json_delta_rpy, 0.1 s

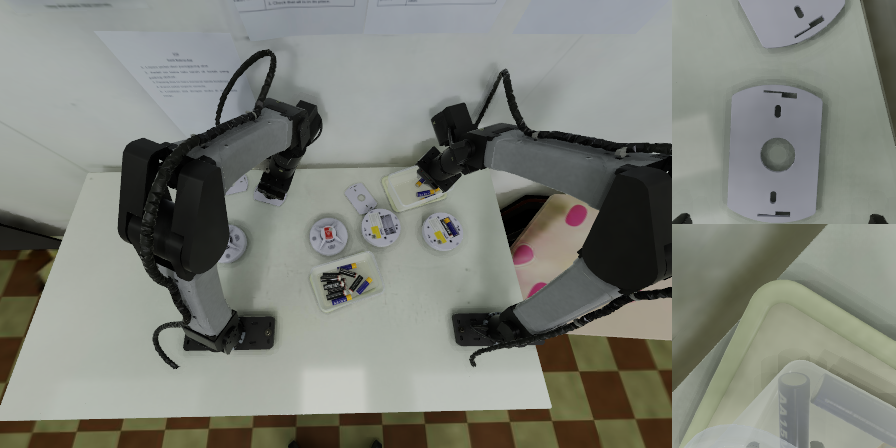R 389 -182 34, 27 8 -96, -67 -70 -25, 23. L 362 224 62, 8 39 -92, 97 -24 -2, 79. Camera 45 73 627, 34 -1 -94, -1 -100 1

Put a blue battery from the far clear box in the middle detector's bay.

{"right": {"position": {"x": 0.3, "y": 0.3, "z": -2.9}, "grip": 0.26}, "left": {"rotation": {"roll": 0.1, "pitch": 0.1, "yaw": 0.0}, "grip": 0.86}}
